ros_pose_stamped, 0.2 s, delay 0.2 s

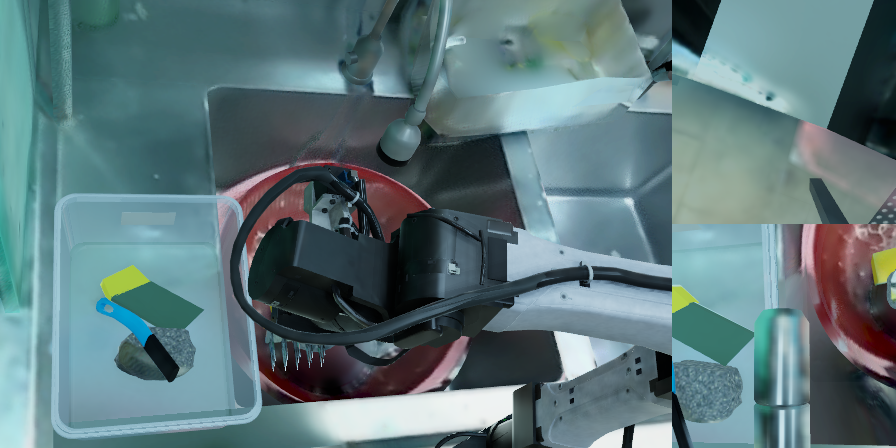R 241 -76 521, 43 -2 -90, -37 -91 -16, 19. L 270 478 621, 44 -2 -90, 1 -100 3, 92. Camera 75 193 1175, 28 -45 -85, -46 -84 29
right_pose: {position: {x: 0.2405, y: -0.0758, z: 0.5211}, orientation: {x: -0.954, y: 0.203, z: -0.216, w: 0.035}}
right_gripper: {position: 0.0189}
left_pose: {position: {x: 0.2701, y: 0.4777, z: 0.6211}, orientation: {x: 0.975, y: 0.008, z: 0.224, w: 0.012}}
left_gripper: {position: 0.0918}

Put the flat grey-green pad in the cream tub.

right_pose: {position: {x: 0.2456, y: -0.0263, z: 0.5261}, orientation: {x: -0.963, y: 0.157, z: -0.214, w: 0.054}}
right_gripper: {position: 0.0000}
left_pose: {position: {x: 0.2702, y: 0.4776, z: 0.6213}, orientation: {x: 0.974, y: 0.007, z: 0.224, w: 0.012}}
